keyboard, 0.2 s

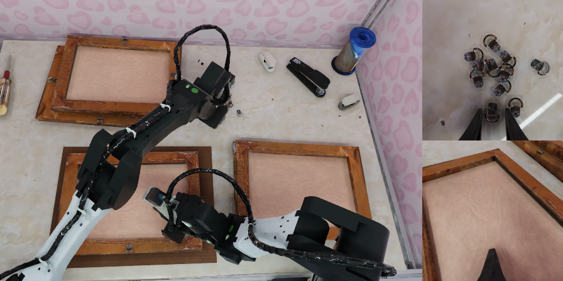R -57 825 207, -72 58 38, 46 -2 89, 0. L 79 848 496, 28 89 36, 80 -1 -60, 28. Camera 863, 8 90 43, 100 -9 0

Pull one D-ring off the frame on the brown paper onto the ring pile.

R> d4 f2 s2 k2 l3 L> d9 r29 w10 i3 e1 l3 x1
